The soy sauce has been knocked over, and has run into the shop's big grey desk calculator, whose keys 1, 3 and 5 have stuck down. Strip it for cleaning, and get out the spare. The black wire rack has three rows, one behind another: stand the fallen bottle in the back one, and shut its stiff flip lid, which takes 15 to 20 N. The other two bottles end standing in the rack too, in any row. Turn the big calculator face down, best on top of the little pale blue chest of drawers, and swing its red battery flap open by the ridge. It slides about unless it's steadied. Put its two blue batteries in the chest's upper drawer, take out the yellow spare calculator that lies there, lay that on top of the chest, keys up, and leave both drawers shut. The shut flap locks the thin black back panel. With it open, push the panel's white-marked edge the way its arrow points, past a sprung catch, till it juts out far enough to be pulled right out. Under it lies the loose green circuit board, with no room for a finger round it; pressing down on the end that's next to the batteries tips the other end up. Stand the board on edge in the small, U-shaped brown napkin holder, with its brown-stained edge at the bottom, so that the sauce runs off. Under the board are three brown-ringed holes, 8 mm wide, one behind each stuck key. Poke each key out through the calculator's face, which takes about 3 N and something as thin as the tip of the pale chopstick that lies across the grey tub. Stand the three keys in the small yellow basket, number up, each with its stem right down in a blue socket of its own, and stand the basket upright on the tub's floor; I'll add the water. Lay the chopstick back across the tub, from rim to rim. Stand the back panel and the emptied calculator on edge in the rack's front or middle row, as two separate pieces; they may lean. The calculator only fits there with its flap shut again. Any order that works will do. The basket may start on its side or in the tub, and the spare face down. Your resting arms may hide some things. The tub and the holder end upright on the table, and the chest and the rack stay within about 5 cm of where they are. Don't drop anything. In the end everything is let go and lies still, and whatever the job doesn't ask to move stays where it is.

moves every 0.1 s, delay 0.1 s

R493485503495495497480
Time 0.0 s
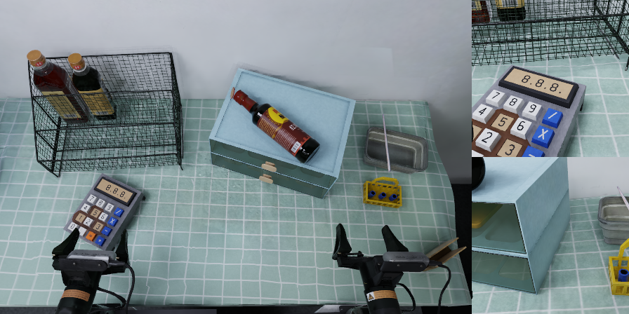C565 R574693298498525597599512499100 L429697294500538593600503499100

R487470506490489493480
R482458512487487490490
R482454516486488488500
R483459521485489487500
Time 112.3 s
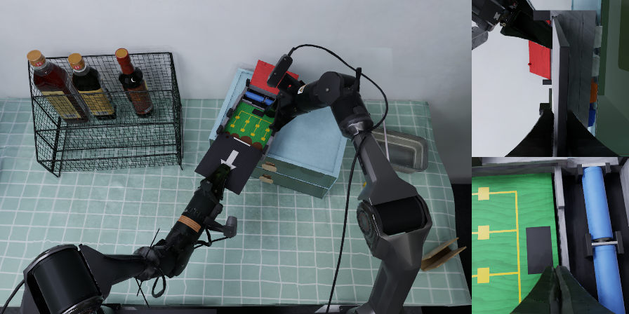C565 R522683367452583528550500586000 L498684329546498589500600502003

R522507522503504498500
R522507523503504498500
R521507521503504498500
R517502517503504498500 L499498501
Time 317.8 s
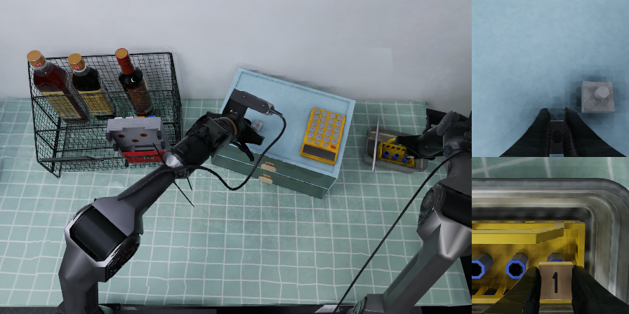C565 R625720358505598518597500474019 L508690361528578556589501454007

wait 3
R501503499
R502505498
R502504498
R502503498
R502503498
R502503498
R502503498
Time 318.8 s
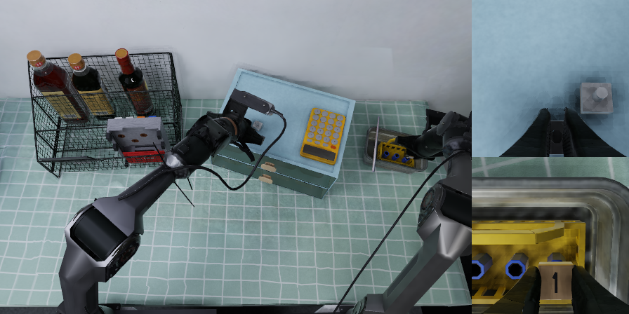C565 R625721358505598518597500474019 L508690361528578556589501454007

R502502499
R502501499
hold
hold
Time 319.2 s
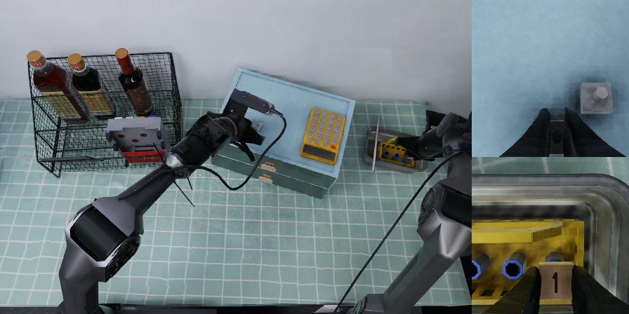C565 R626721358505598518597500474019 L508690361528578556589501454007

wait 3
R499502500499500501490
R499505500
R499505499
R499506499498500501490
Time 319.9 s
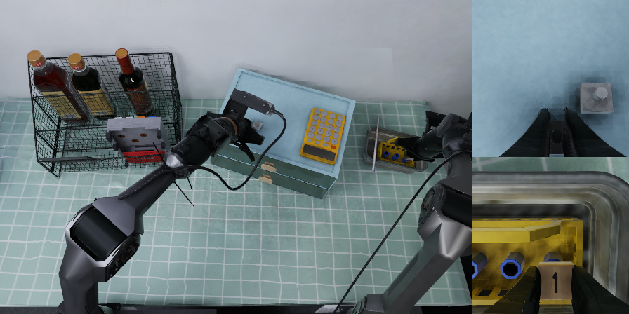C565 R626722358505598518597500474019 L508690361528578556589501454007

R499508499
R499510498498500502490
R499512498497500502490
R498511498497500502490
R498511497497500502490
R499510496497501502490
R499506497
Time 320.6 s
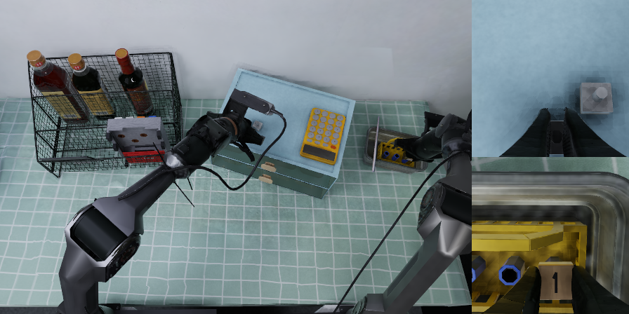C565 R626724358504599517597500475019 L508690361528578556589501454007

R499503498
R499502498
R499502498
R499502498
R499502499
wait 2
R500500499500500500514 L500485500499499497500
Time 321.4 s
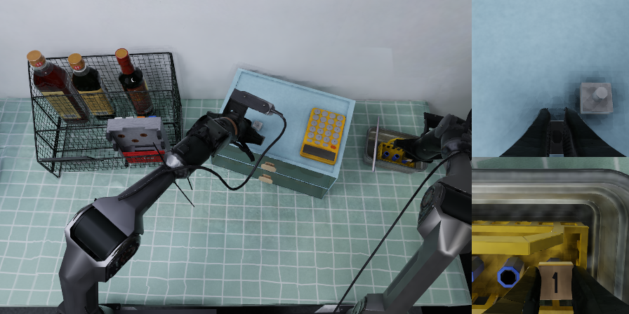C565 R626724358504599516597500474019 L508690361528578556589501454007

R500500499500500500505 L501470501498498495500
R500499500 L501466501497498494500
L503469502495495489500
L503476503492493485500
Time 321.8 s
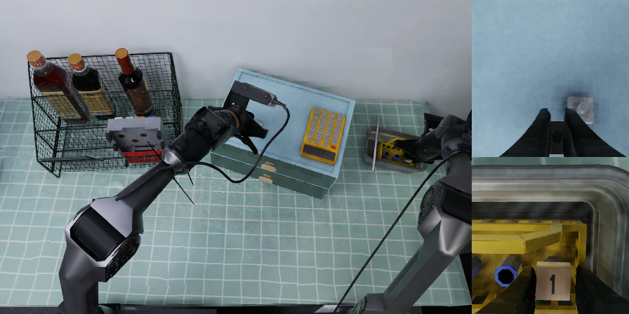C565 R626725357504599516597501474024 L510682361531577555589496456007

R499498501 L504479505490491481500
R499498501 L505481506489491480500
R498483499502499500500 L505484506490492481500
R496469497 L504485505491493483500
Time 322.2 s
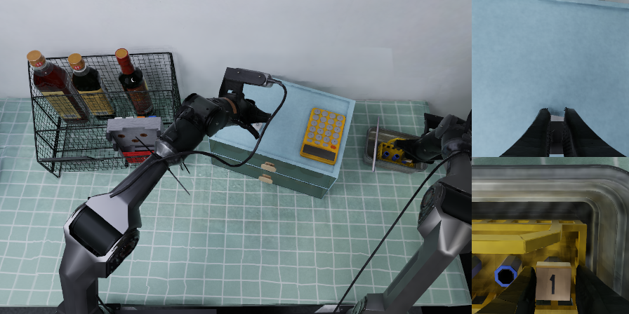C565 R626725357504599515597501474024 L513674363541575552590475464007

R495456496 L504486504492494485500
R486454504505501503500 L504484504492495485500
R477457511509502506500 L504483504493495485500
R470463516511502508500 L503482505493495485500
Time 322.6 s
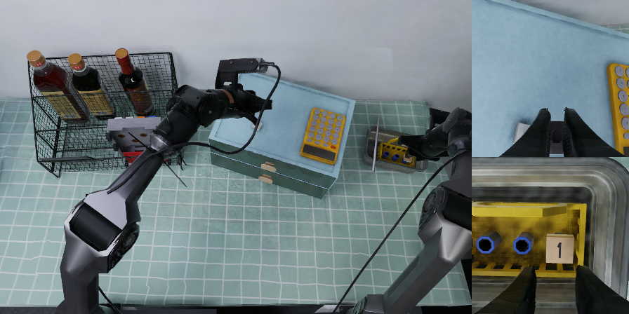C565 R624715356501599515597503474024 L515669364550571549587458473007

R463467519511502509500 L503481505493495485500
R459470520511502510500 L503481504492496485500
R458471520512502511500 L503480504492496484500
R470478515509501508500 L501487503495498489500
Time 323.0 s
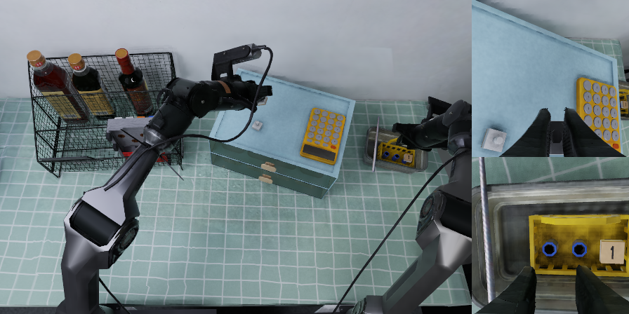C565 R613706360492596525595515472024 L517663365559566547580443480007

R471478513509502508500 L500486503495498489500
R468476514509502509500 L501483503494498488500
R462471516511502511500 L502478503494497486500
R472477513509501508500 L500483502495498489500
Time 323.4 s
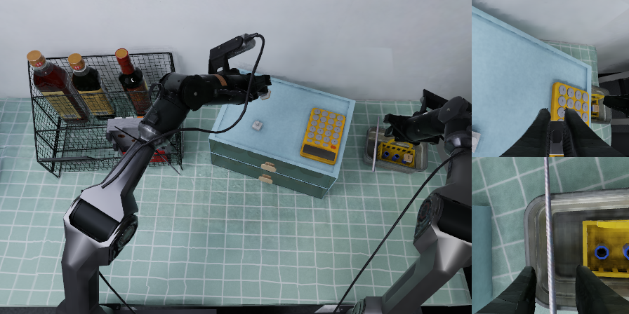C565 R604701364483593532592527471024 L518658366566561545573433485007

R465471514510502510500 L500478502494498486500
R456465515512503513500 L501472502493499483500
R447456516514503517500 L501463502491499479500
R442451515514503519500 L500458501491499477500
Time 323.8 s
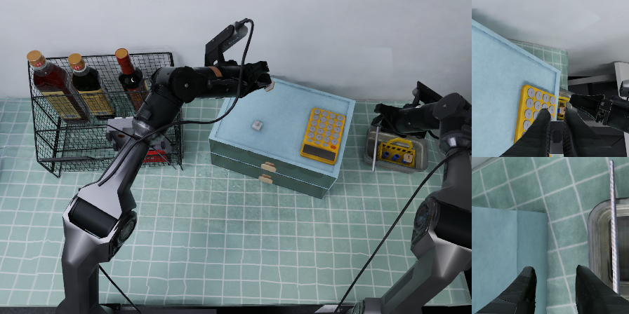C565 R592693367472587540587541471024 L519650366574553543561421491007

R443449512513503520500 L498456499491500476500
R444449509513503520500 L497455498491502476500
R445447506512503521500 L496454497492503476500
R447446504512502521500 L494453496492504477500
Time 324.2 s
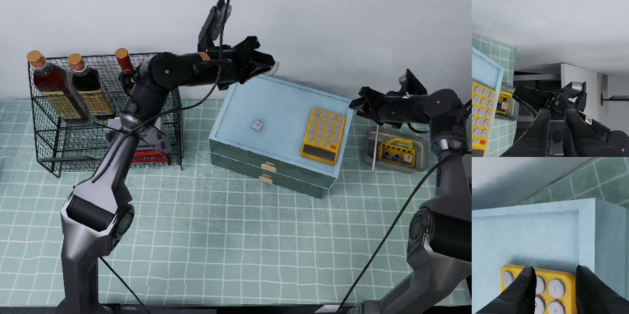C565 R574679370455574550574562475024 L519636366585536539539408500007

R448444500511502522500 L492451493492505477500
R449442498510501523500 L490450492493506477500
R456447496509501521500 L492466494495504484500
R463452494507501519500 L495483497497502491500
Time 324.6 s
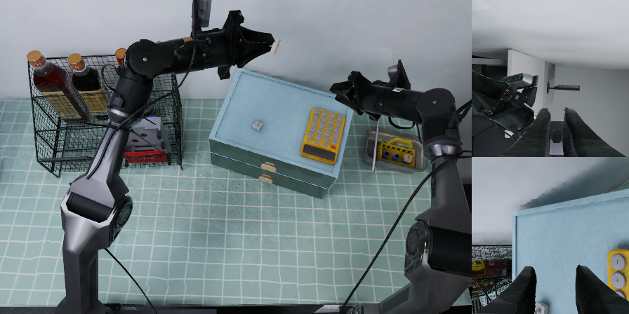C565 R558664370440556557557580481024 L518621364593516533515401505007

R467456493506501517500 L497495500498501497500
R470457491506501516500 L497498501
R471457490506501516500 L497499501
R473457490505500516500 L497500501
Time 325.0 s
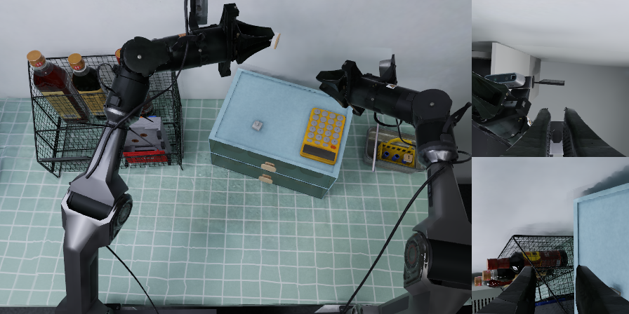C565 R547651367431541559541590484024 L518618364594512531510401507007

R473456488505500517500 L497500502
R474456486504500518500 L498500501
R476458486504500517500
R478457484504499517500
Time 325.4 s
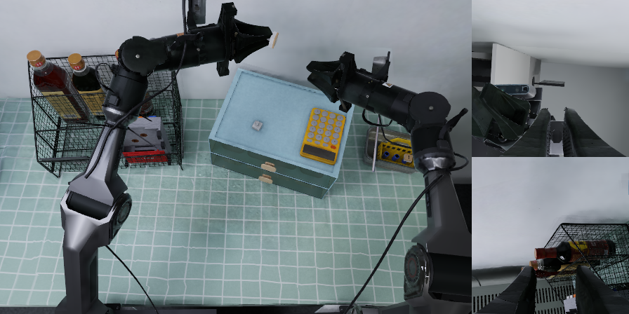C565 R539640364424527560524596487024 L517618364594512532510401508007

R480458483504499517500
R482461484503499516500
R487470488502499512500
R490475489502500510500
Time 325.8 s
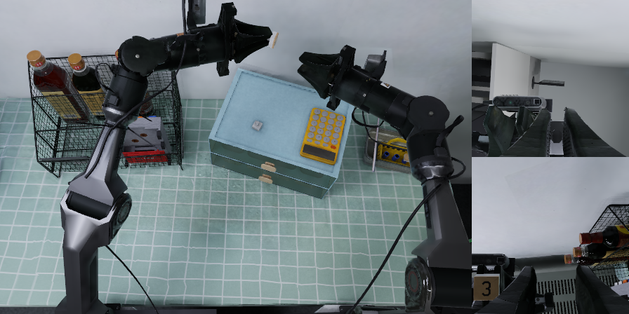C565 R533629359420512559507599489024 L517618364594512532510401508007

R492478490502500509500
R493478490502500508500
R494479490502500507500
R494482491502500506500
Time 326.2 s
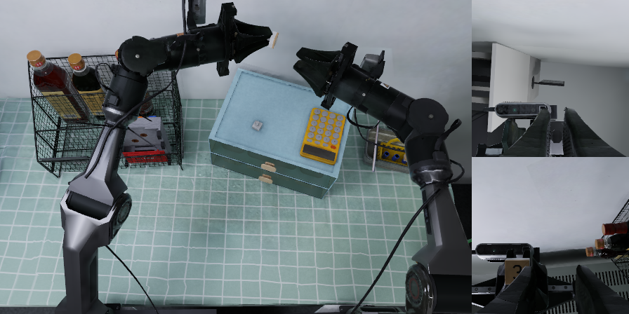C565 R530624357419505558499599490024 L517618364594512532510401507007

R495484492502500506500
R496485493501500505500
R496485493501500505500
R496485493502500505500
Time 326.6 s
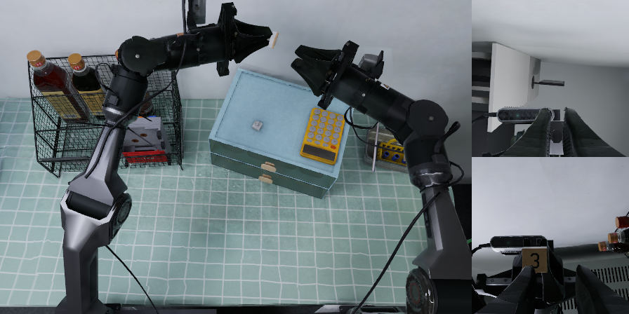C565 R529621356418501557494599489024 L517618364594512532510401507007

R496486493502500504500
R497488495502501503500
R499491496
R499493497
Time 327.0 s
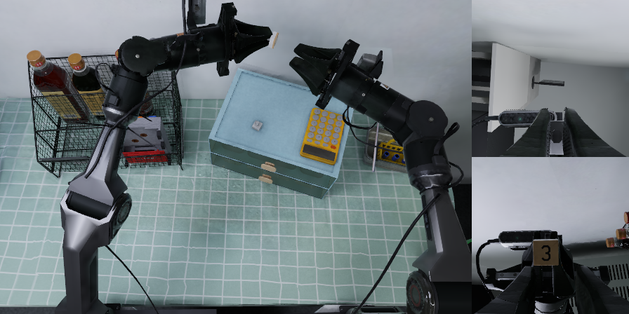C565 R528619355418499557491599490024 L517618364594512532510401508007

R499493497
R499493497
R500494497
R500496498
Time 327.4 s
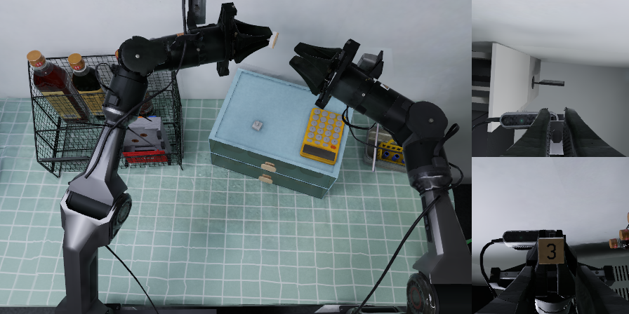C565 R528618354418497558490599490024 L517618364594512532510401508007

hold
hold
hold
hold
R493501504500502501510
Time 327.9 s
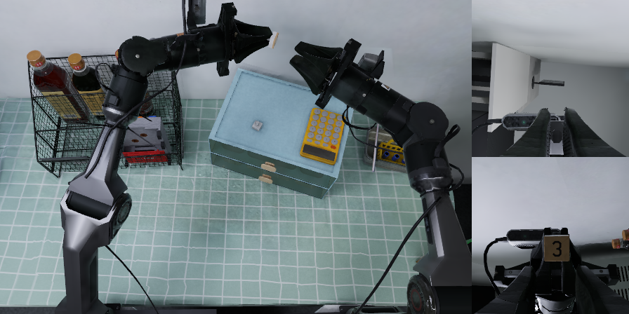C565 R528617354418497558490599491024 L517618364594512532510401508007

R487501509500504502510
R488501508500503502505
R494501506
R499503505
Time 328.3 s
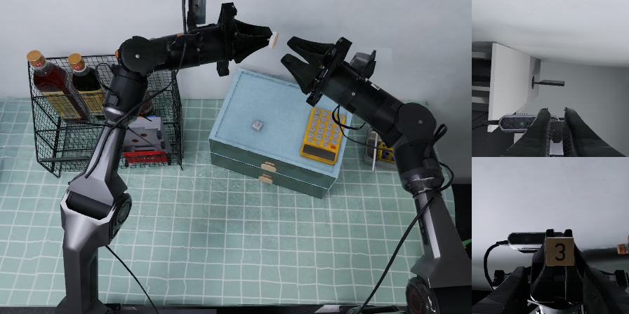C565 R524616355420495560488599492033 L517618364594512532510401508007

R496504507
R492504510
R491502512
R491500511
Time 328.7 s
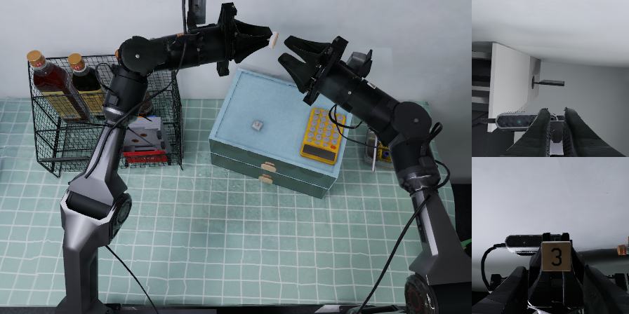C565 R523617356420495560487599491033 L517618364594512532510401508007

R493499509
R493499508
R493500508
R492500509
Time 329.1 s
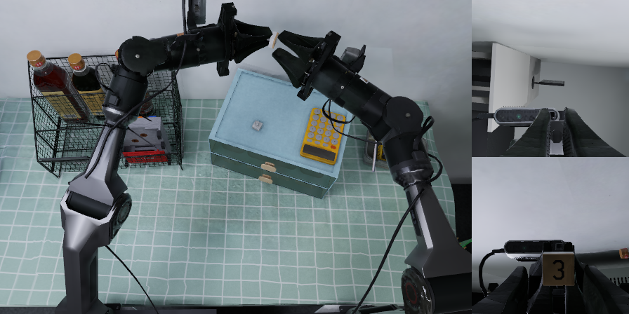C565 R521617359421495561487599492033 L517618364594512532510401508007

R494501508
R497502506
R499502504
R499502503
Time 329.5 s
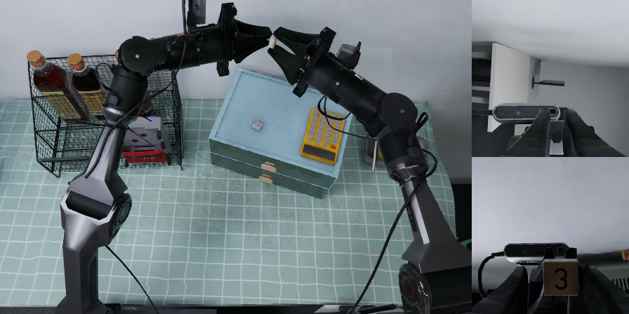C565 R519616360421494561487599492033 L517618364594512532510401508007

R499502503
R499502503
R500502502
hold
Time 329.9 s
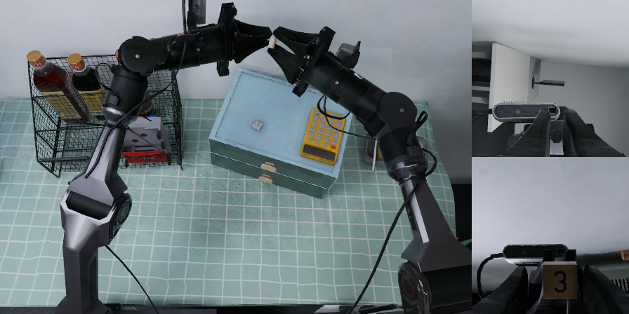C565 R519617361421495561487599492033 L517618364594512532510401508007

hold
R500500501500500500477
R500500500500500500477
R500500500500500500489
